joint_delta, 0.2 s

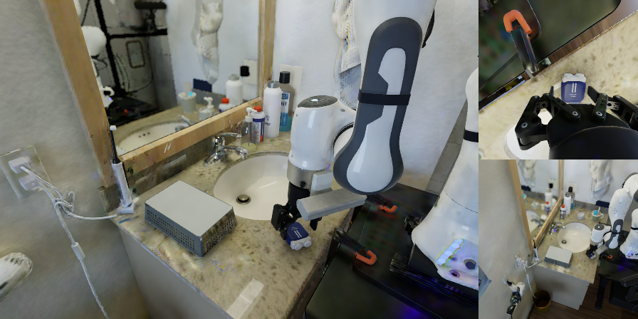R joints 25 15 0 -167 2 181 53, 292 130 22, 0 -1 -100, 52 86 0, 85. Camera 116 584 516, 54 -67 -51, -78 -63 -1

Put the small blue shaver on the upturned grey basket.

R482528513520495505490501
